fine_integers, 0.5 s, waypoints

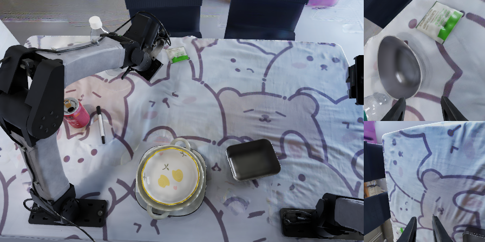R 287 -368 213, 45 -11 -89, -89 -6 -45, 23. L 452 158 69, 53 -3 -84, -52 -80 -31, 49. Camera -85 6 720, 46 4 -89, 5 -100 -2
28674,-36775,21283,-20339,19726,-5994,2323,45243,15752,6878,-27239,9263,-8025,4937

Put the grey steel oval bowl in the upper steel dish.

28714,-36775,21333,-20325,19699,-5971,2358,48259,14424,6453,-27408,9031,-9225,4954
